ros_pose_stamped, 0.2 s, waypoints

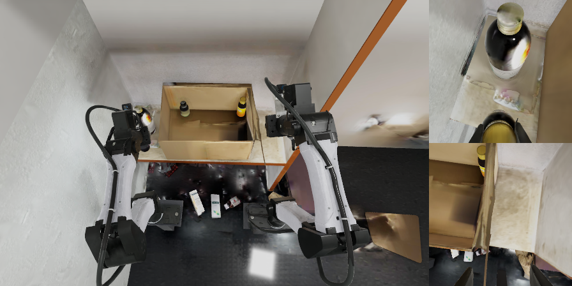R 246 -187 642, 54 9 -84, 17 -99 0, 47. L 261 295 528, 63 19 -75, 27 -96 -2, 24. Camera -154 -14 1269, 46 3 -89, 4 -100 -1
right_pose: {position: {x: 0.2465, y: -0.1874, z: 0.6423}, orientation: {x: -0.955, y: -0.079, z: -0.286, w: 0.026}}
right_gripper: {position: 0.0469}
left_pose: {position: {x: 0.2613, y: 0.2950, z: 0.5283}, orientation: {x: -0.927, y: -0.125, z: -0.348, w: 0.056}}
left_gripper: {position: 0.0243}

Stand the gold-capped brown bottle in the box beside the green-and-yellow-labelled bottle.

right_pose: {position: {x: 0.2465, y: -0.1874, z: 0.6422}, orientation: {x: -0.955, y: -0.079, z: -0.285, w: 0.026}}
right_gripper: {position: 0.0471}
left_pose: {position: {x: 0.2824, y: 0.2892, z: 0.6176}, orientation: {x: -0.894, y: -0.166, z: -0.407, w: 0.083}}
left_gripper: {position: 0.0000}
